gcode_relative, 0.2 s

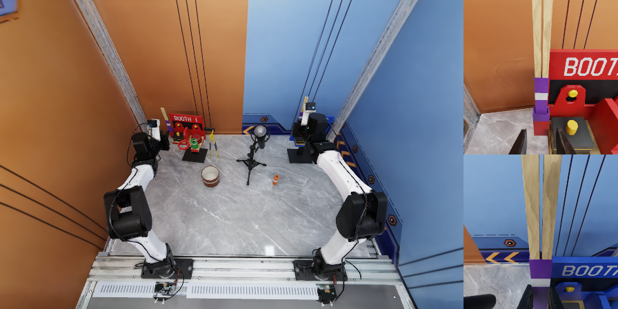R 540 -259 312, 96 -3 -29, -2 -100 1, 14. L 522 370 254, 98 -14 -18, -14 -99 0, 27. Camera -122 41 892, 63 1 -78, 1 -100 -1

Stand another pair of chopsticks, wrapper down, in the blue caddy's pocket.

T1 G91 G1 X0.6 Y1.6 Z-6.3 A-0.1 B0.2 C0.1 S7.0
T2 G91 G1 X0.0 Y0.0 Z0.0 A0.0 B0.0 C0.0 S26.5
